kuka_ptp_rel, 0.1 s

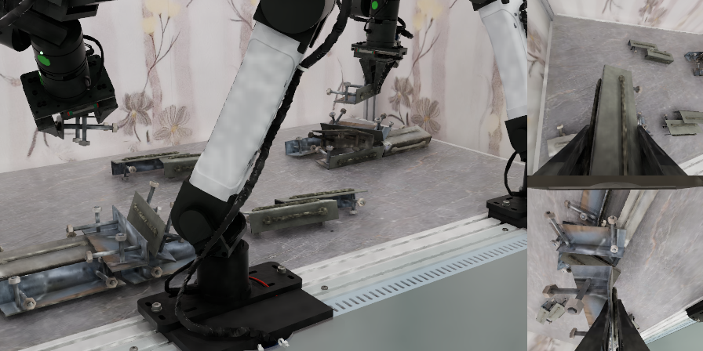R joints 5 114 107 -79 -4 64, 391 -274 161, 5 6 -100, -87 -49 -7, 9. L joints 42 67 56 -58 40 41, 245 396 202, 66 -27 -70, -16 -96 21, 56. Camera -628 649 401, 80 -51 -30, -54 -84 0

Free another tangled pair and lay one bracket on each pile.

R: PTP_REL {A1 -0.11, A2 1.81, A3 2.08, A4 -0.36, A5 -0.34, A6 -0.65}
R: GRIP(0.0)
L: PTP_REL {A1 3.82, A2 -1.59, A3 -2.24, A4 -0.40, A5 1.10, A6 0.66}
L: GRIP(15.4)
